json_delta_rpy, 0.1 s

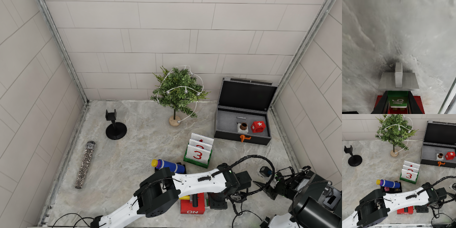R 233 -345 51, 61 53 -59, -75 63 -21, 42. L 138 -133 33, 1 1 -100, -100 2 -1, 26. Camera -129 54 922, 65 -1 -76, 0 -100 1

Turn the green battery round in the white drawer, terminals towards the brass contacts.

{"left": {"grip": 0.11}}
